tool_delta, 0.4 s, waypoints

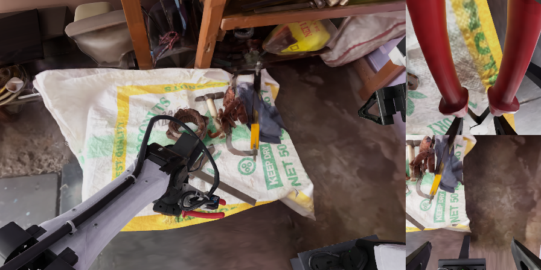R 367 373 276, -9 89 44, 98 0 18, 92. L -76 627 153, -2 100 -4, -19 -4 -98, 36. Camera 679, 0 87 50, 100 0 0

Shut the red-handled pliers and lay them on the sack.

R500500500 L499498487503500500469
